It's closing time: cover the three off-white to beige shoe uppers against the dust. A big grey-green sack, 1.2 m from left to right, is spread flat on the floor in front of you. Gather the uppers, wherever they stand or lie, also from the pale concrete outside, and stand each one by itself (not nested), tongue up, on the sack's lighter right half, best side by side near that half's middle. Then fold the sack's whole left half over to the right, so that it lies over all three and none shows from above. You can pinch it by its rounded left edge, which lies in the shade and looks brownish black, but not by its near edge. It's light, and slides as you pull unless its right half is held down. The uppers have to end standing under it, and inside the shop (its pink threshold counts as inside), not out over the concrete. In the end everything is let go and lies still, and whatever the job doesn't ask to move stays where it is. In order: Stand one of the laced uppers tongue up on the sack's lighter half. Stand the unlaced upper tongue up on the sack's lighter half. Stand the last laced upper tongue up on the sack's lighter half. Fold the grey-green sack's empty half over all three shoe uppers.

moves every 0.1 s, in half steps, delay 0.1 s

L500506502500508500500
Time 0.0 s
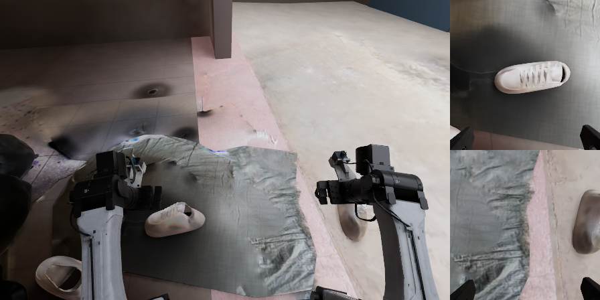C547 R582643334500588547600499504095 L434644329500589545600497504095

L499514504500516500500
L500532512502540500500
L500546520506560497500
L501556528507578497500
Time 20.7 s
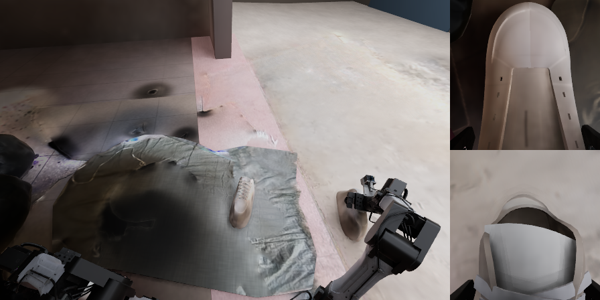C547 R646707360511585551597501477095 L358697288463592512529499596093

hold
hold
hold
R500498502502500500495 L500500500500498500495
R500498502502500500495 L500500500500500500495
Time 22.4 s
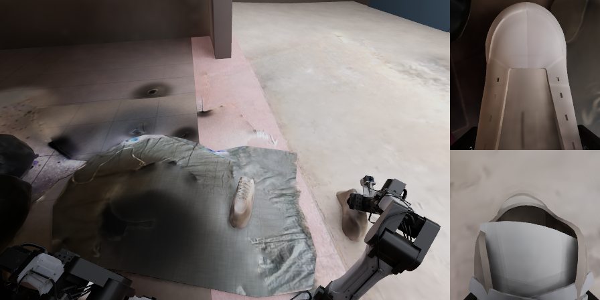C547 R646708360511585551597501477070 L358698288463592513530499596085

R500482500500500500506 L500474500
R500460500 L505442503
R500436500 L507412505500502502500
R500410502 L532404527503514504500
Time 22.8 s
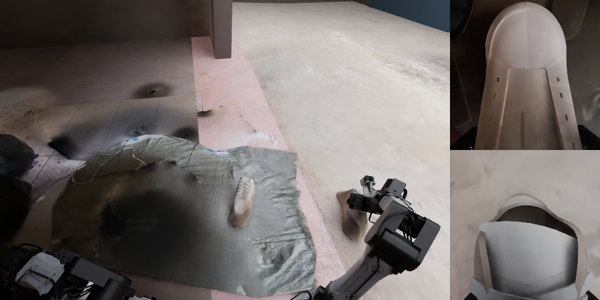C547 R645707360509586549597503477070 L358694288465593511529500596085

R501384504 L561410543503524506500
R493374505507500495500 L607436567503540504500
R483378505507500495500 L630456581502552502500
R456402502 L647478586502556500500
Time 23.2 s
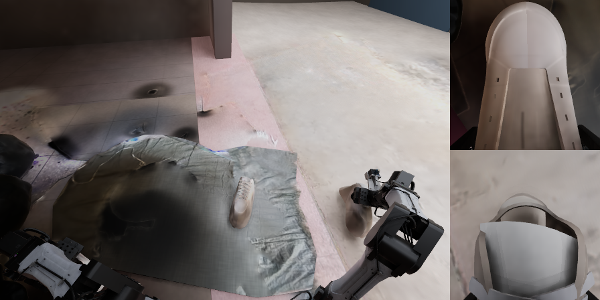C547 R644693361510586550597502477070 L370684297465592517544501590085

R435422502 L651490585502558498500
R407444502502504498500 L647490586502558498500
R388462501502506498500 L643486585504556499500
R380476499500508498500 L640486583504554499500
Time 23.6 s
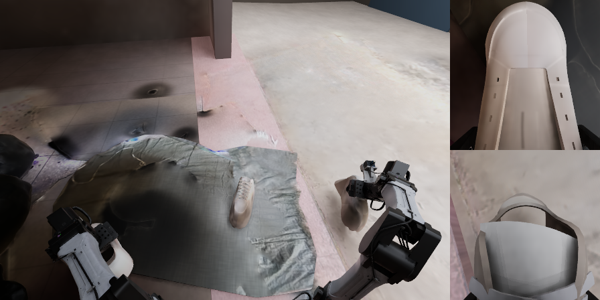C547 R630685362509586550598502479070 L394683312473593526571501570085

R385478504504510497500 L642488581504552499500
R393476506505512495500 L641488579504550499500
R396474508507514495500 L637490579504548499500
R396470512509514492500 L635488578504548499500
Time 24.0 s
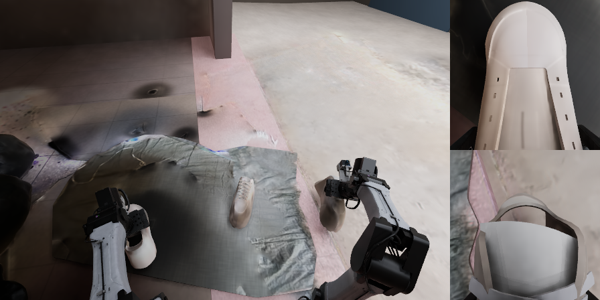C547 R607685362507588547598503480070 L418683326484593533591501542085

R397470514511514494500 L632486583504546499500
R399472513511516494500 L630482591504546499500
R401474513509518494500 L628476595508546498500
R401474513509518494500 L631476597508546498500
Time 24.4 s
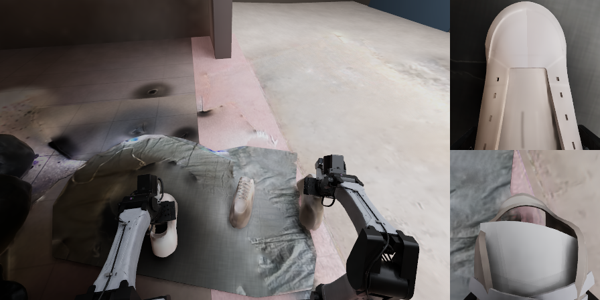C547 R585684364508588547598501481070 L441684338494594533599501513085

R402476511509518496500 L633476597509548496500
R407476512509518496500 L635476600509548496500
R411478515509518496500 L635476598509548496500
R418482520509518496500 L634480594509542494500
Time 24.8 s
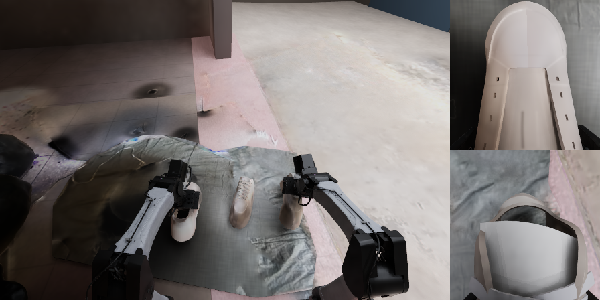C547 R565683364509587548598501480070 L461683353502594533599502488085

R425490521507516497500 L631484587507534495500
R442496517505516495500 L616492571505522493500
R454494517507514495500 L599494560505512493500
R475490517507514495500 L569494540503504493500
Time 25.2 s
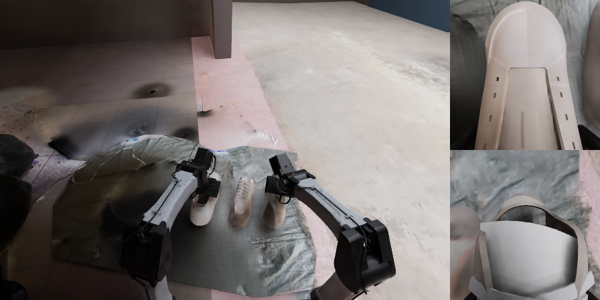C547 R551685365510588547598501478070 L480684366508594534596502472085

R489488516507512497500 L548490527503500493500
R501484516507510497500 L527486515503498495500
R509484515507508495500 L516486509
R509484515507506495500 L510486508
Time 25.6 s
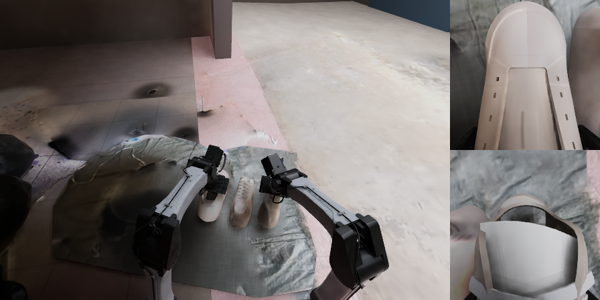C547 R548685366511587547597501475070 L485685368509594534596501472085

R507484515507506495500 L510486508
R507486515507504495500 L510486508
R507486515507504495500 L510486508
R507488513507504497500 L509488506
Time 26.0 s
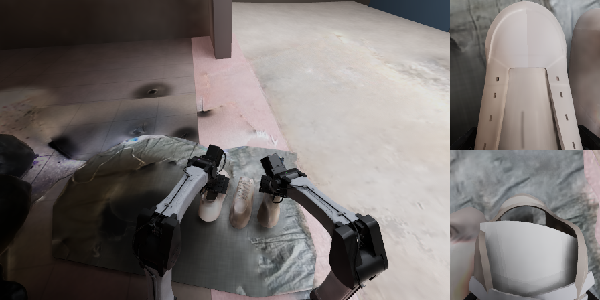C547 R549684366513587548597500474070 L486684369509593535596501473085

R506490509506502497500 L507492503
R503494507 L504496501
R499496506
R499496506
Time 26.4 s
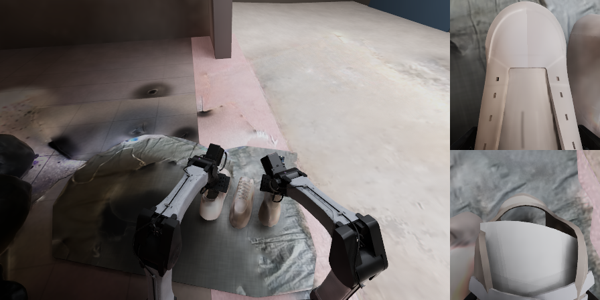C547 R550683367515586549596499473070 L486683369509593535596501473085

R499498504
hold
hold
hold
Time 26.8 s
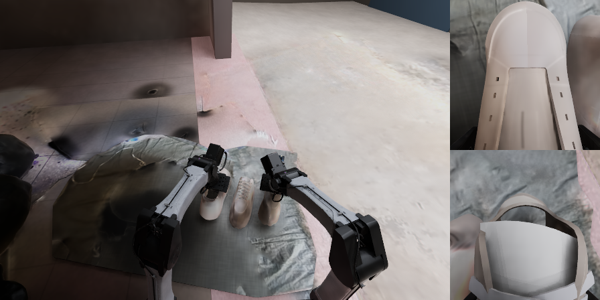C547 R549683367515585550596499473070 L486683369509593536596501473085

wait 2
R500520500 L500520500
R500534500 L500534500
R500546498 L498544500
R502552491 L498548498
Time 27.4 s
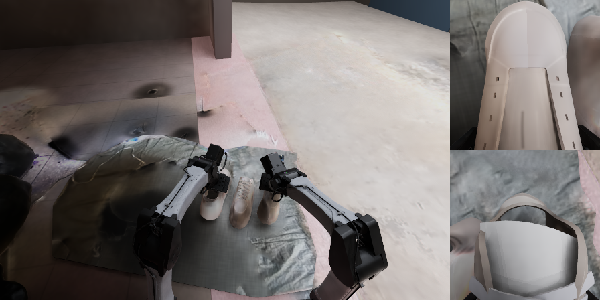C547 R549685369514585552596501473070 L486686369509593535596501473085

R502548489 L498540500
R502536491 L500530502
R503530493 L500528502
R502530491 L500528502
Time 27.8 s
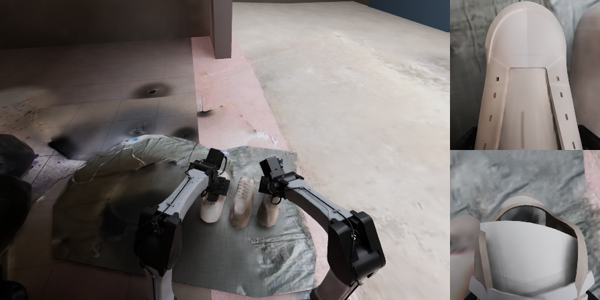C547 R549689369514585551596500473070 L486690369509593536596501473085

R504536489 L498530498
R504538487 L498534498
R504536489 L497532496
R504530489 L498526498
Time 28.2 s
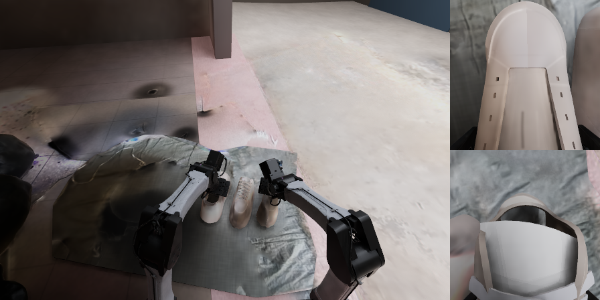C547 R549691369514585551596500473070 L486692369509593536596501473085

R504524489 L498520498
R504520487 L498514498
R504518487 L497514496
R506520487494500499500 L497514494
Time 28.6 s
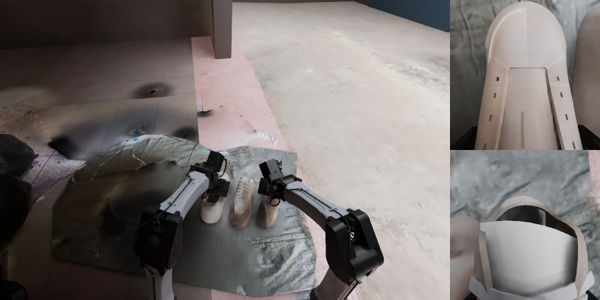C547 R549692369514584552596501473070 L486693370510593536596501473085

R504516487 L497512494
R502510491 L498506498
R501506496
R501504496
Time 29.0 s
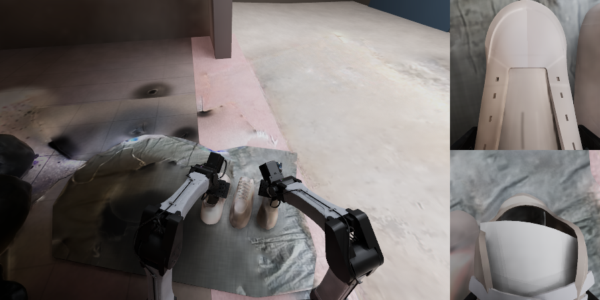C547 R549694368515585550596500473070 L486694369509593535596501473085

R500502498
R500502498
hold
hold
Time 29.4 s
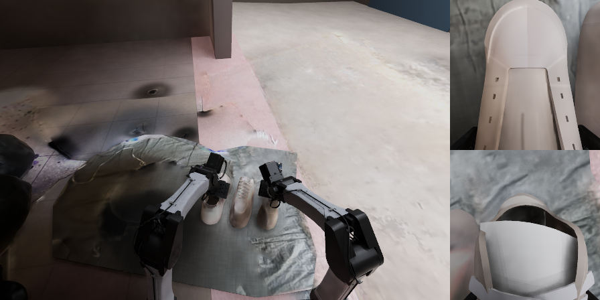C547 R549694368515585550596499473070 L486695369509593535596501473084

hold
hold
R500500498500500500518 L500498500500500498514
R500500498500500500518 L500498500500500500510
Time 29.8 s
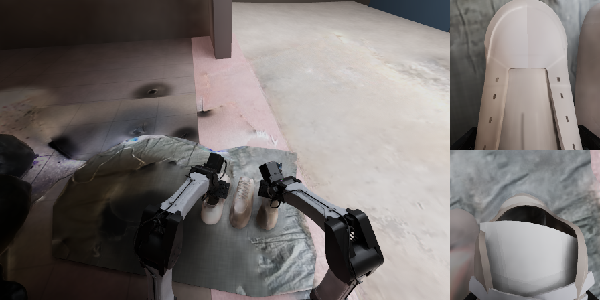C547 R549694367514585550596500473076 L486695369509593536596501473087

R500500500500500500511 L500498498500500500507
hold
hold
hold
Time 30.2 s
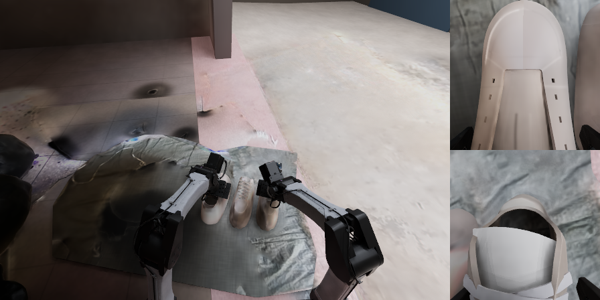C547 R549694367514586550596500473087 L486695369509593536596501473093

R499494496 L498488492
R498488492 L498474488
R496470480 L493442475
R492452471 L489410461
R488426460 L488370458
R485406456 L487348456
R487392456506502501500 L479348455
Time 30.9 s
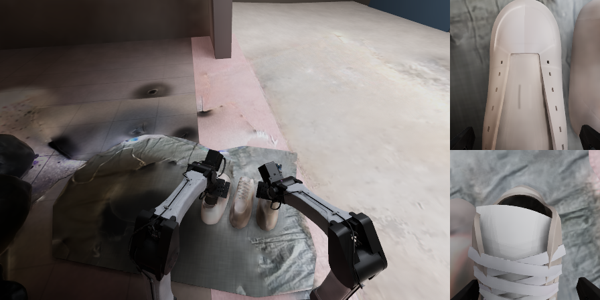C547 R547689362514587548597499474087 L485682365510593536596501473093

R491390455506504501500 L468360449500498500500
R498390456 L419408448500490502500
R504388458502502498500 L376448447503484504500
R523412459506490497500 L334480451507478505500
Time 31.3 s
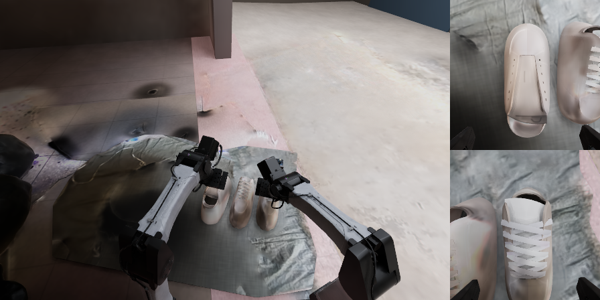C547 R545674357512586550597501475087 L477665361510591540597500477093

R540438454512476498500 L325492460513478506500
R557474446516458499500 L334494473519482504500
R560496452521446502500 L342488482525486503500
R554504465525436503500 L345484487527486505500
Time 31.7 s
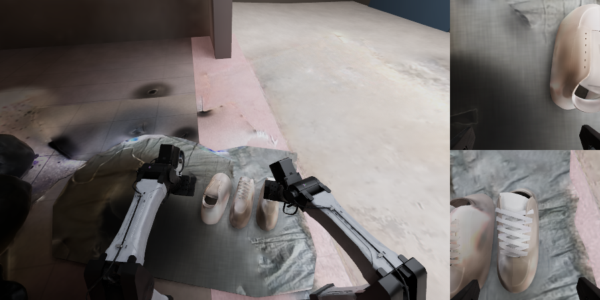C547 R554670348505584554599502487087 L447666353500590544600503494093

R538502476530428506500 L347484489527488505500
R531498482534422506500 L349484490527490505500
R527496481536418507500 L347484491527490505500
R520498478536418505500 L349484490528490507500
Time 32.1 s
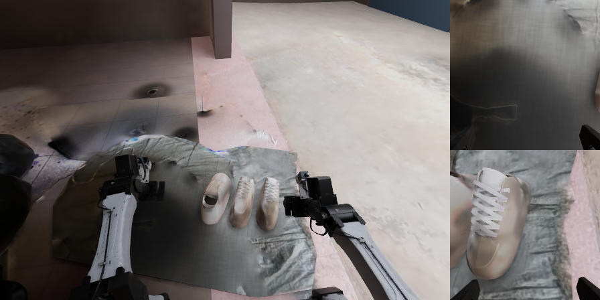C547 R566675341488579560599506513087 L419667349492585552600504509093

R514502475536418505500 L349482490530492506500
R506508470536422505500 L350484492530492506500
R504512469536426505500 L348490495528492507500
R499520465532434506500 L347498499525490505500
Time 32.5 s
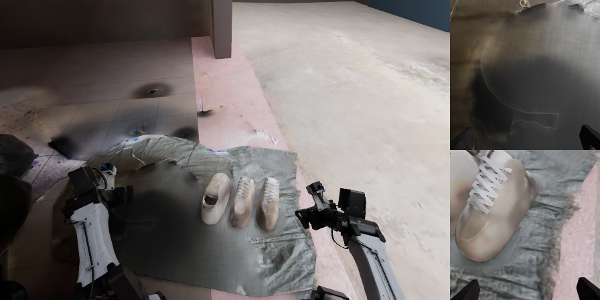C547 R575679336469572563592505540087 L392666344482578560597505522093

R497530464527440505500 L343494500525490505500
R490544459522450506500 L337480501528490509500
R488552458520460506500 L333468501531488512500
R484556460515472505500 L333468500531488512500
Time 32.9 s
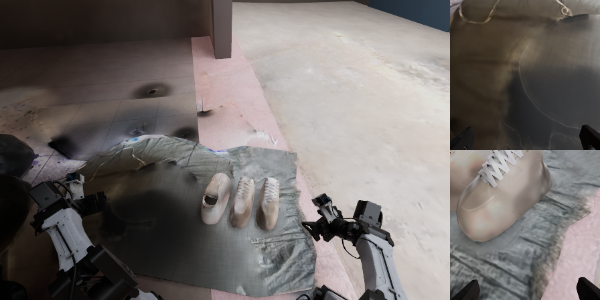C547 R578688331456567560582503557087 L366669341475573564594502534093

R485556464515480505500 L335472499529488513500
R489546474515486503500 L333476498529486511500
R493536483515488503500 L332476494527484511500
R494518491513490502500 L346476493526486509500
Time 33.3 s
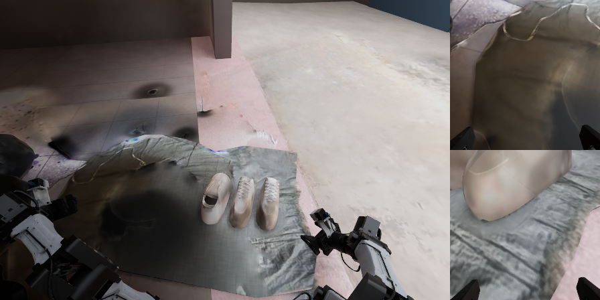C547 R578698325452566558579503562087 L339669338465565568589501545093

R493508495513492504500 L358476493524486508500
R492498500511494504500 L400478497522490506500
R490494500509496506500 L429480501517494505500
R488492500507496507500 L466484504513498502500
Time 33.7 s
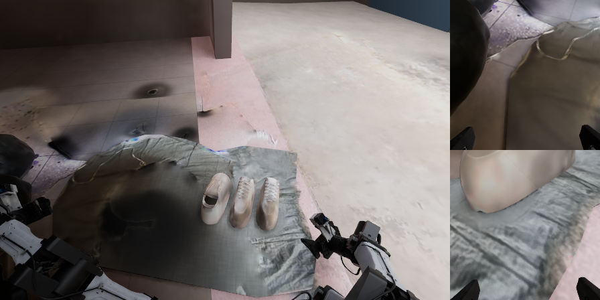C547 R579701325452565559577500563087 L320669336458559569585500552093

R487492498505496507500 L479482508511502502500
R485492499504496509500 L487484505509502502500
R485492499504498509500 L489486504507502503500
R487494498503498507500 L488490502507502503500
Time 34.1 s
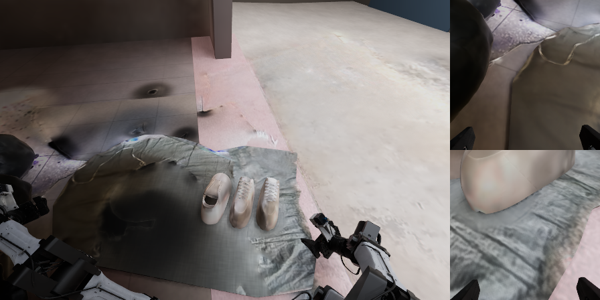C547 R578700325451564559577499564087 L319668337458557570585499552093

R491496498501498506500 L488490502
R496496499 L490492500
R498496498 L494494499
L496496501
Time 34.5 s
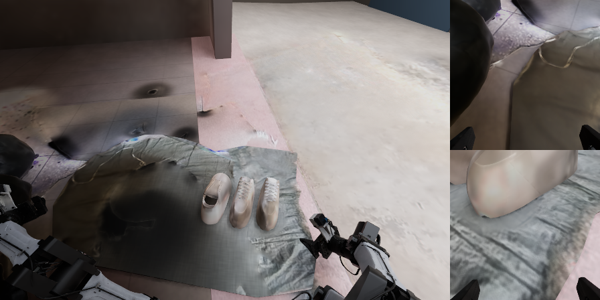C547 R577700325449562560576500565087 L318667337458555572586498552093

L498496502
hold
hold
hold
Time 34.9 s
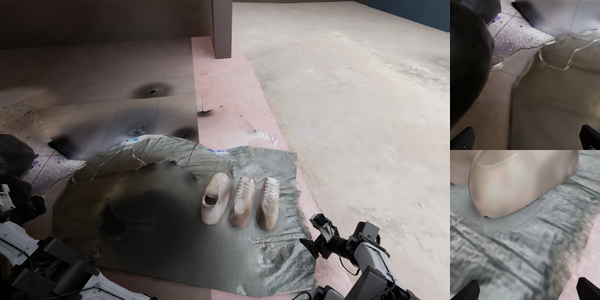C547 R577700324449562559576501565087 L317667337458554572586499551093

R503498504
R503498504
R503498504
R503498504
R502500502502500498460 L496520503498498498466
R503502504502500498460 L491538506498498498466
R502504502502500498469 L481566510498498498481
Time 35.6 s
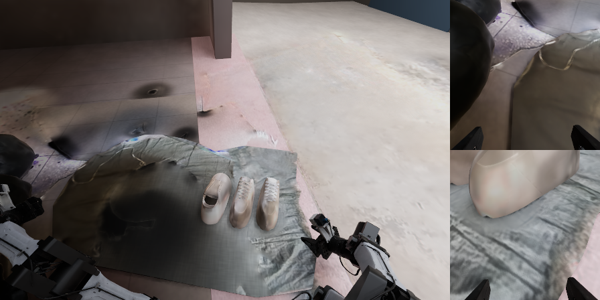C547 R577700324448562559576501565048 L317667337457554573586499551061

R502508502500502500490 L476588515
R502510500500502500495 L474604515
R500510500 L484580511
R500516498 L484574511
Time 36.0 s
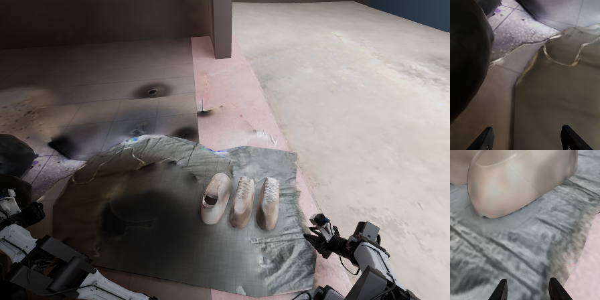C547 R577700325449562560576499565038 L313681339458555572586497552060

R497522496 L480568512
R497526494 L474582513
R495524493 L481576510
R495526493 L485582509
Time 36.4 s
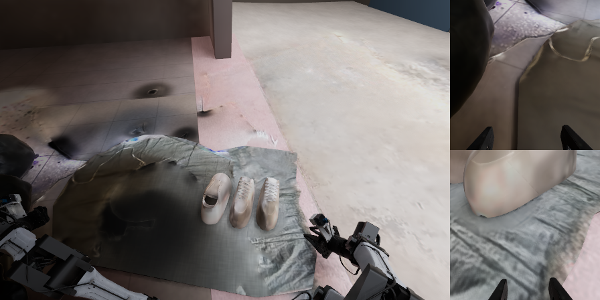C547 R578701325449562560576499565038 L309691340458555572586497552060

R495530493 L485578509
R495534493 L482586512
R495536493 L486600511
R497536494 L489598508
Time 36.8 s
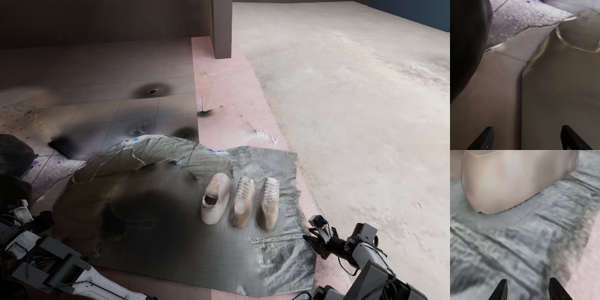C547 R578704325449562560576500565038 L307702342458555572586497552060

R497534494 L493580507
R497530494 L495560507
R497532494 L497550507
R497536494 L501546504
